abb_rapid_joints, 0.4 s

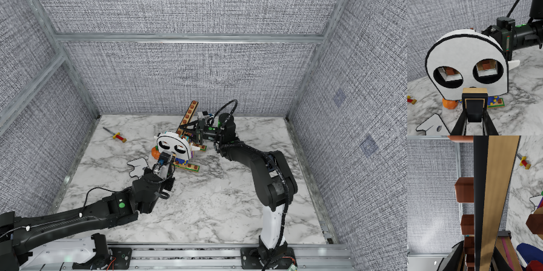R joints 22 111 72 40 -57 91, 420 19 249, 18 98 0, -1 1 -100, 27. L joints -62 64 40 5 -46 -1, 264 64 244, 94 -25 -23, -30 -93 -21, 18. Camera -128 -60 869, 64 -1 -77, 0 -100 1
T_ROB_R: MoveAbsJ [22.0,111.1,72.1,40.4,-57.4,91.0], vmax, fine, tool0;
T_ROB_R: g_MoveTo 26.5;
T_ROB_L: MoveAbsJ [-61.7,64.2,40.1,5.4,-45.7,-1.4], vmax, fine, tool0;
T_ROB_L: g_MoveTo 17.5;

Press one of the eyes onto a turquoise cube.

T_ROB_R: g_MoveTo 0.0;
T_ROB_L: MoveAbsJ [-64.2,69.1,35.8,30.6,-48.4,-0.7], vmax, fine, tool0;
T_ROB_L: g_MoveTo 0.0;
